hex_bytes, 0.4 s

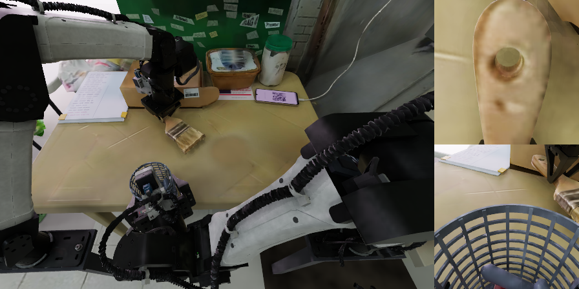R -131 418 191, -45 27 85, 88 -4 48, 84. L -155 438 436, -17 98 13, 63 1 78, 25. Camera 492, 2 80 60, 100 -2 0

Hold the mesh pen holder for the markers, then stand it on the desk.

81F91B9FA80C8007FB8A97E98068857F97D9805FFF
